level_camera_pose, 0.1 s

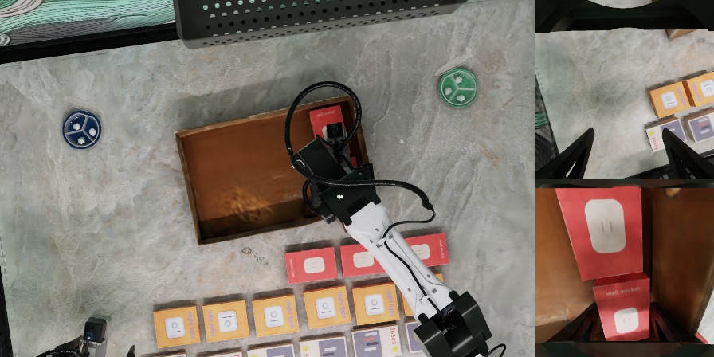R 141 1241 48, 14 97 18, 98 -16 12, 68. L -279 1156 -242, 9 89 46, 98 -1 -17, 90. Camera 1273, 0 100 4, 100 0 0
R535810262514597518598484512068 L430789190509589546598499483090

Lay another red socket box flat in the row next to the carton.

R535811262514598517598484514068 L430789190509589546598499482091
